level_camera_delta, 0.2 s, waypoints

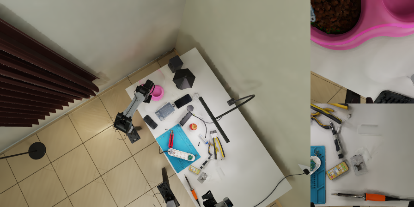R 349 1051 -442, 39 88 26, 53 1 -85, 95. L -90 1252 205, -2 100 -6, 93 0 -36, 10. Camera 1360, -1 99 14, 100 1 0

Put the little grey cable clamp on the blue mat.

R500500500 L486488548506495498499
